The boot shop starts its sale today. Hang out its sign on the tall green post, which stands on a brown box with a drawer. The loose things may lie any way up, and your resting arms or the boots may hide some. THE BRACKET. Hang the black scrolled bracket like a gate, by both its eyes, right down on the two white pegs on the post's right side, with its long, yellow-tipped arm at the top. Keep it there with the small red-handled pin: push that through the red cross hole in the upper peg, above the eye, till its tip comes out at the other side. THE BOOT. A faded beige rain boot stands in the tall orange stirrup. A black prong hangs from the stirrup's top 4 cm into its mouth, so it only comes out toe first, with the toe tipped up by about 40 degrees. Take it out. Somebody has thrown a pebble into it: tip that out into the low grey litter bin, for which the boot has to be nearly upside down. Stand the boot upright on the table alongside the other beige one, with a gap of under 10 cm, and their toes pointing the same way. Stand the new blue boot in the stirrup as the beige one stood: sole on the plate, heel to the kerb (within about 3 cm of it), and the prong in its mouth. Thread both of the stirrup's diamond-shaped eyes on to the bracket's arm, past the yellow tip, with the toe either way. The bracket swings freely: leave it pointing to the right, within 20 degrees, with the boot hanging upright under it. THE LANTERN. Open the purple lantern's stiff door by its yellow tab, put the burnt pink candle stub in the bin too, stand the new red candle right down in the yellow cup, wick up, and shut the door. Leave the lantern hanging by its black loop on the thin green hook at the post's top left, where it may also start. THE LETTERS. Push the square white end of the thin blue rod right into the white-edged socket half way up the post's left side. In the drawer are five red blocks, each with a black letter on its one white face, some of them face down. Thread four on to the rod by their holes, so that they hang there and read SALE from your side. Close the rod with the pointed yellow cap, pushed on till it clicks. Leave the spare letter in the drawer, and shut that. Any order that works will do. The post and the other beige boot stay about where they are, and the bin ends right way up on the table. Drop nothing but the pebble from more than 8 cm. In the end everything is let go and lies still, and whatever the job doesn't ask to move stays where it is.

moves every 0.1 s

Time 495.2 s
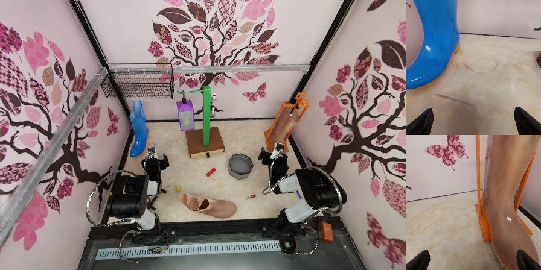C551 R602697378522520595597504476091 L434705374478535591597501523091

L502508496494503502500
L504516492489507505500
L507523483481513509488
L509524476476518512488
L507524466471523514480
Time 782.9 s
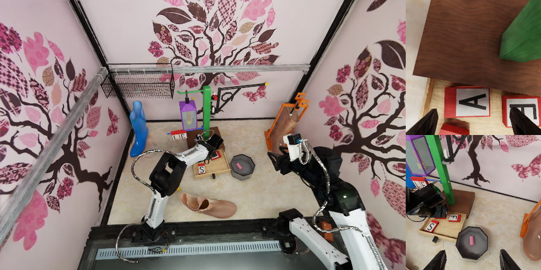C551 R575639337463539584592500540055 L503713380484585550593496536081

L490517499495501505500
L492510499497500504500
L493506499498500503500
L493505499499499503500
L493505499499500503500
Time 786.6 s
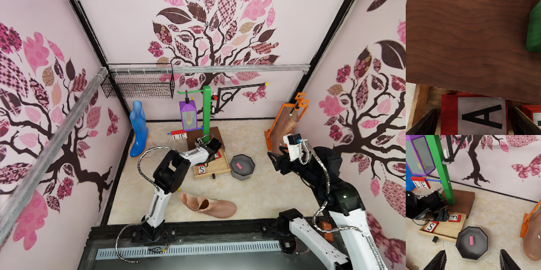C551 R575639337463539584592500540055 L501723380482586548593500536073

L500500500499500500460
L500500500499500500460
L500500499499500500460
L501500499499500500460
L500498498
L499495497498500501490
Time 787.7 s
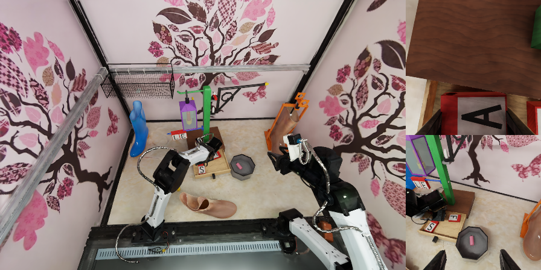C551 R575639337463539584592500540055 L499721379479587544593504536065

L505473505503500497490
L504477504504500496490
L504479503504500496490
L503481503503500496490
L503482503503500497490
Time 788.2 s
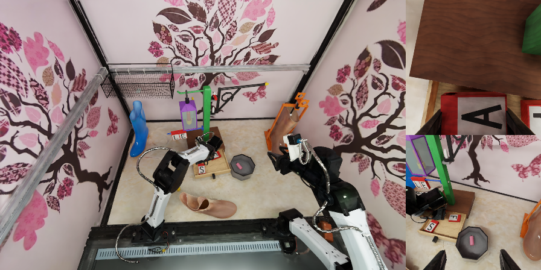C551 R575639337463539584592500540055 L500719379479587544593504536065

L503483503503500497490
L504482503503501497490
L504483503503501497490
L504487503503500497490
L502495502
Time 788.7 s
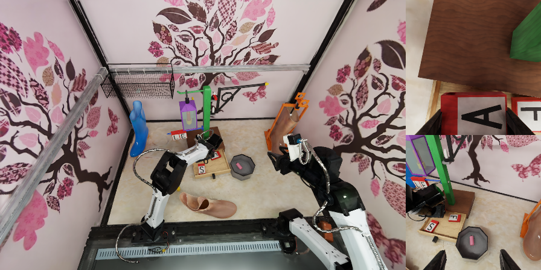C551 R575639337463539584592500540055 L500714380481586547593501536065

hold
L501503500
L500503500
L500503500
L500503500
L500503500
L500503500
L500503500
L499503499
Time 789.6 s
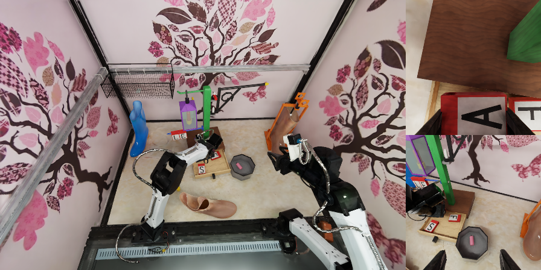C551 R575639337463539584592500540055 L501714380482586547593500536065

L499503499
L499503499
L499503499
L499503499
L499503499
L499503499
L499502499
L500502499
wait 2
L500498499500504499490
L500495498500507498490
L494486493501514495490
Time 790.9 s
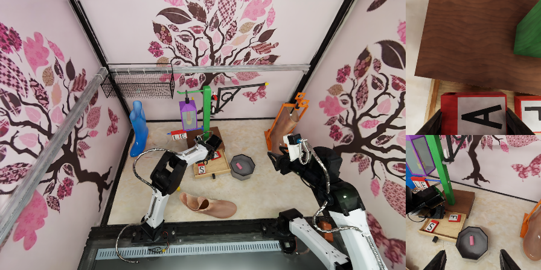C551 R575639337463539584592500540055 L500717378483587545594501534065

L490471492503519491490
L484454486508527486490
L483445484513534482490
L474446488520540481490
L469447497527543480490
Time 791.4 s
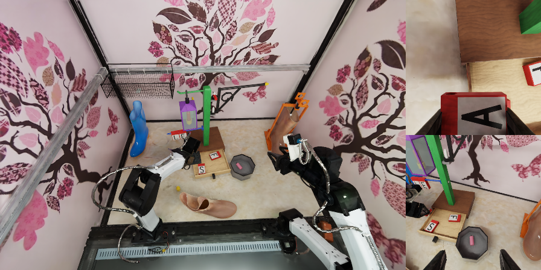C551 R575639337463539584592500540055 L484706369511585551598483507065

L461448519535539486490
L459447536541535493490
L463447538546531504490
L466448532548528513490
L474451517549525522490
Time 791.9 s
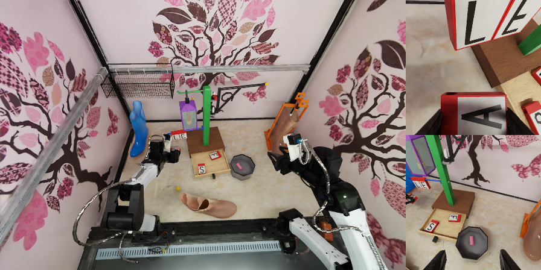C551 R575639337463539584592500540055 L460698376529562573595484475066

L479450511549523528490
L485452506547521533490
L487453506546520536490
L489455509544519538490
L489457511543518540490
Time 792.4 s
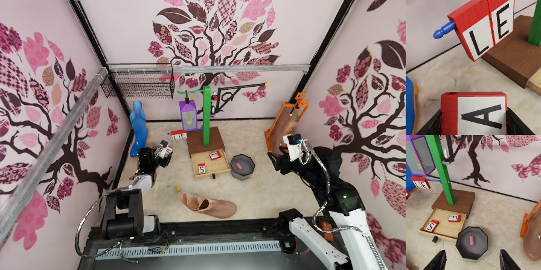C551 R575639337463539584592500540055 L450692376528538588586532459065

L490458516541517542490
L490463519539517543490
L489466522537515544490
L489467523537515544490
L490464522538514545490
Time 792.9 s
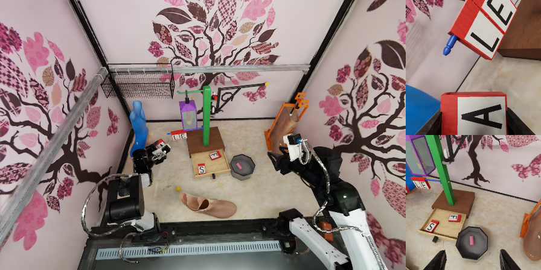C551 R575639337463539584592500540055 L443689383528522593553577466065

L490460521540513545490
L490462516539511544490
L490467512536509542490
L498473509528506532490
L505477508521504523490
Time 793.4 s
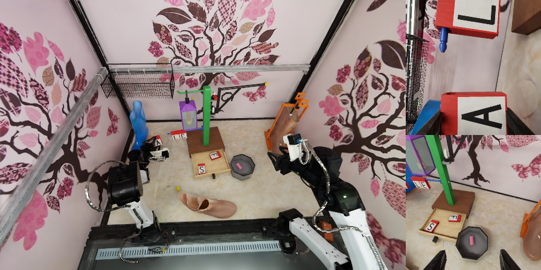C551 R575639337463539584592500540055 L437687388530506595513599489065

L515479507515503514490
L519482507510503508490
L520483506508503505490
L516485505507503504490
L509485504507502503490
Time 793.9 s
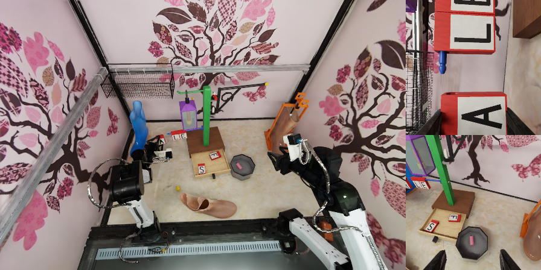C551 R575639337463539584592500540055 L442686389533504594507600494065

L506485504507501503490
L504485504507501503490
L504486504506501503490
L504486503506501503490
L504486503506501503490
L504487503505501502490
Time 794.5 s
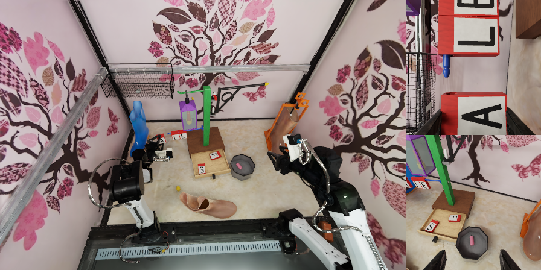C551 R575639337463539584592500540055 L443684390534502594505600496065

L502490502504501502490
L501494501
L500497500
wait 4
L501499500
L502500500
L502500500
L504501501
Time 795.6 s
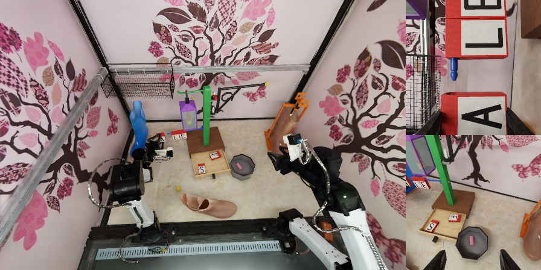C551 R575639337463539584592500540055 L444682391534500594504600499065

L505502501
L506502501
L505501501
L503502501
L502502501
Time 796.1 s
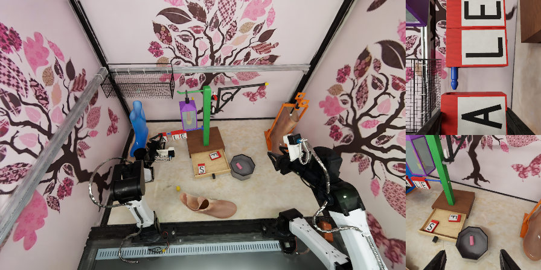C551 R575639337463539584592500540055 L446682391535500594503600499065

L500502500
L500502500
L499502500
L500502500
L500502500
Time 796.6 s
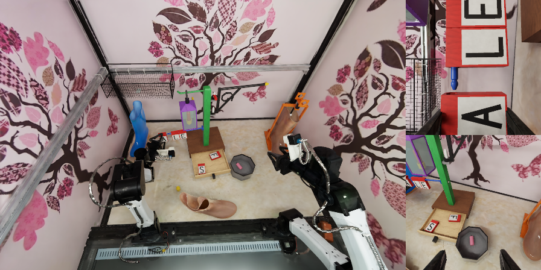C551 R575639337463539584592500540055 L446682391535499594503600499065

L500502500
L500502500
L500503499
L500503499
L500503499
L500503499
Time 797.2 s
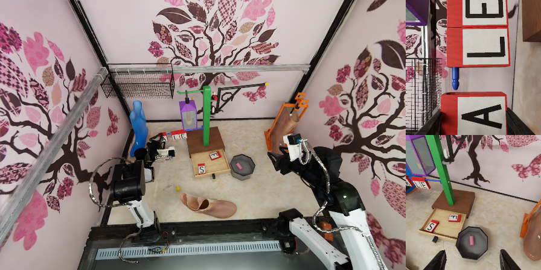C551 R575639337463539584592500540055 L446682391534499594503600500065

L500503499
L500503499
L500503499
L500503499
L500502500
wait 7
L501500501500499499490
L502500501
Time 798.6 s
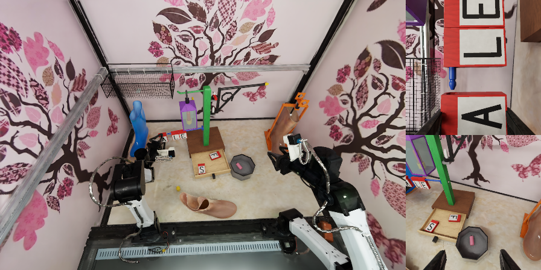C551 R575639337463539584592500540055 L446683391534500594504600499065

L504500502
L505499502
L505499502
L505498502
L506498502500498499490
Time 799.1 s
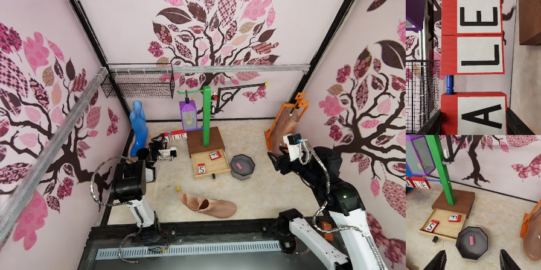C551 R575639337463539584592500540055 L448683391534500594504600499065

L506498502
L508498502
L509498502500499500490
L506498502
L507497502
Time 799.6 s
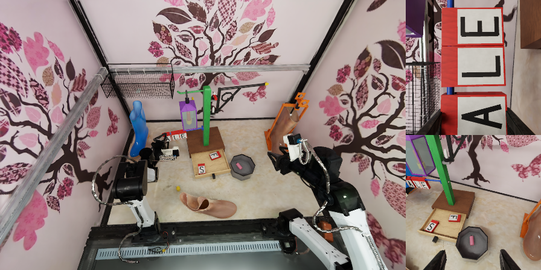C551 R575639337463539584592500540055 L451683392533500594504600499065

L507496503
L507496503
L508496503
L509496503
L509496503
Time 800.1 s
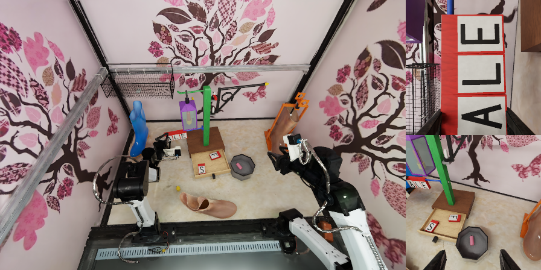C551 R575639337463539584592500540055 L454683392532500595504600499065

L509496503
L509496504
L509496504
L510496504
L510496504
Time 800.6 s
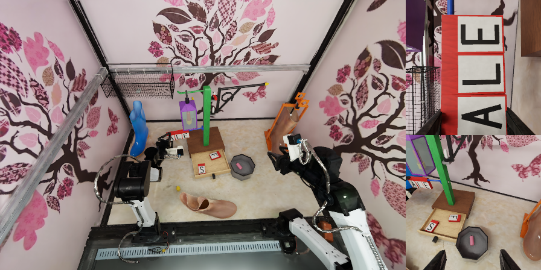C551 R575639337463539584592500540055 L457683393533500595504600499065

L509496504
L509497504
L509496504
L509497504
L509497504
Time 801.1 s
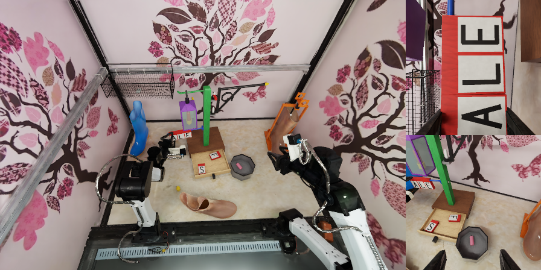C551 R575639337463539584592500540055 L460682393533500594504600499065

L509496504
L508497504
L506497503500501500490
L504497503
L503497503
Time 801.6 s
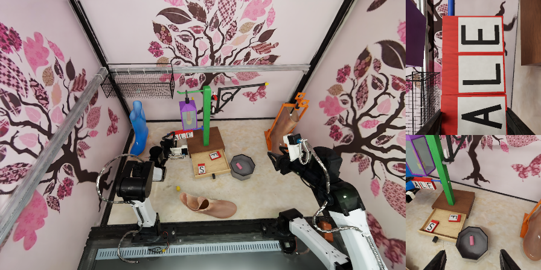C551 R575639337463539584592500540055 L462682394533500594504600499065

L502497503
L502497503
L502497503
L502497503
L502497502
L501498501
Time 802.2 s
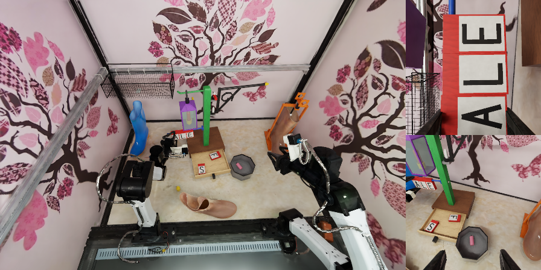C551 R575639337463539584592500540055 L463682394533500594504600498065

hold
hold
hold
L500499500501500501517
L500499500501500500517
L500499500501500500516
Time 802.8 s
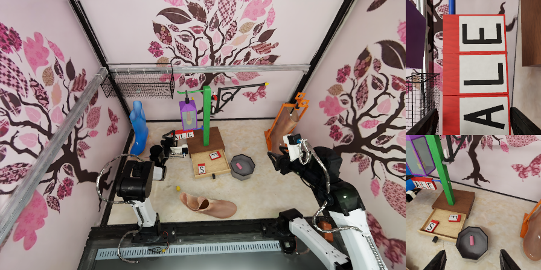C551 R575639337463539584592500540055 L463682394533500594503600498081

hold
hold
hold
L499499496
L499498493
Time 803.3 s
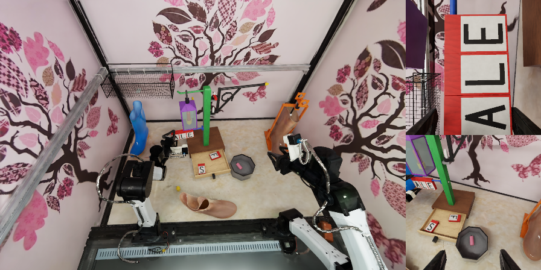C551 R575639337463539584592500540055 L463681395533500594503600499081

L494501484
L490504475498499499500
L488512468490495494500
L487515466484491489500
L494527469473484481494
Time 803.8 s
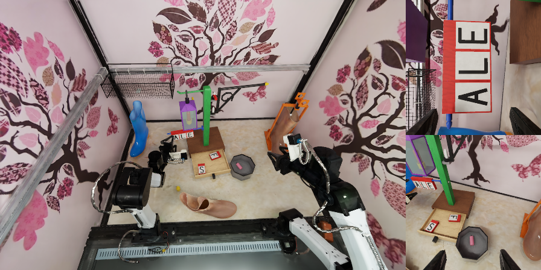C551 R575639337463539584592500540055 L461684385530506595508599491080

L503542471463479476494
L511548474458477474492
L508552475456474475500
L503546479457471477494
L502538482459469478500
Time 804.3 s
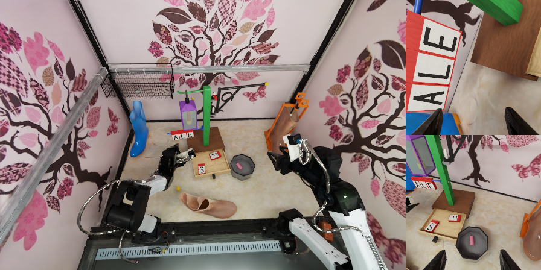C551 R575639337463539584592500540055 L471695378518540590540581457070

L504532479460468479493
L505530475461467479495
L507531470461466481493
L507535465460465482495
L507536460460464484493
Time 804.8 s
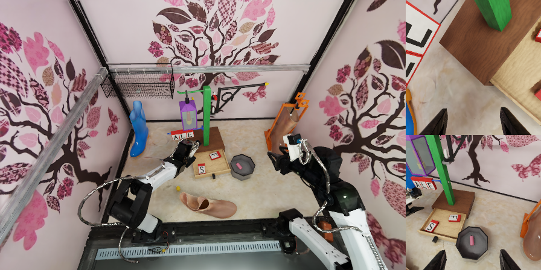C551 R575639337463539584592500540055 L481700374507570571573545449059

L508533458460464486495
L509528458461463488500
L510524458461462490500
L513521457461462491500
L514519456461462492500
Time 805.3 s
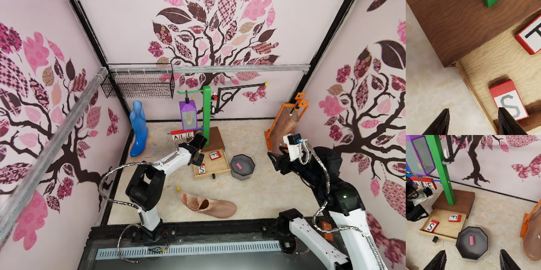C551 R575639337463539584592500540055 L491706367500592539595512471056

L515517457462462493500
L517516458463463494500
L515516465469469496500
L513517472474475497500
L504519478483485500500
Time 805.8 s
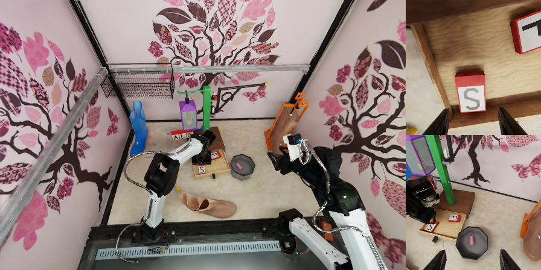C551 R575639337463539584592500540055 L502712362503600509600496504056

L498521485489492501500
L493517485492496503500
L491516484493498504500
L490513484493498504500
L490510485493498504500
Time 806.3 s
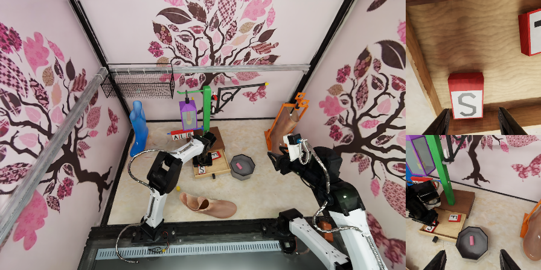C551 R575639337463539584592500540055 L503715361504600505600496508056

L490508486493498504500
L490507486493498504500
L490507486493498504500
L490506486494498504500
L491506487494499504500
